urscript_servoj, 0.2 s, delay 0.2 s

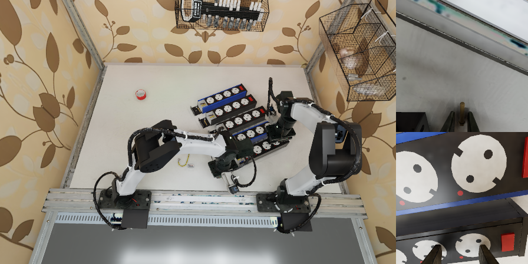R joints 1 90 55 -56 0 -12, 251 -299 58, -2 0 -100, 24 -97 -1, 40. L joints -72 122 85 -53 4 85, 113 -74 15, -7 -4 -100, -39 92 -1, 15. Camera -184 17 884, 50 1 -87, 2 -100 0
servoj([0.0252, 1.5625, 0.9573, -0.9739, -0.0003, -0.2170]) # right
rq_move(147) # right
servoj([-1.2510, 2.1207, 1.4920, -0.9194, 0.0736, 1.4920]) # left
rq_move(214) # left

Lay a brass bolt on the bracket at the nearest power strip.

servoj([0.0247, 1.5786, 0.9478, -0.9515, -0.0008, -0.2166]) # right
rq_move(148) # right
servoj([-1.2535, 2.1228, 1.4920, -0.9182, 0.0736, 1.4912]) # left
rq_move(255) # left
